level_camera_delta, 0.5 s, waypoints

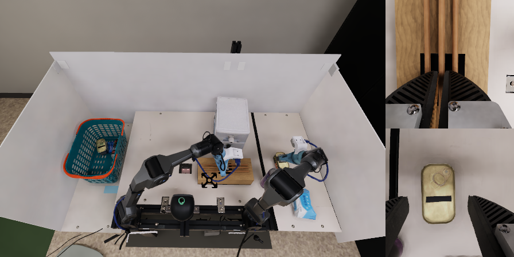R 490 929 448, -1 91 41, 100 0 2, 71. L 169 935 406, 34 94 0, -1 0 -100, 6. Camera 1178, 0 83 56, 100 0 0

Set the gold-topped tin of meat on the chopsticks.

R497542507500499500501 L474467504501488494549
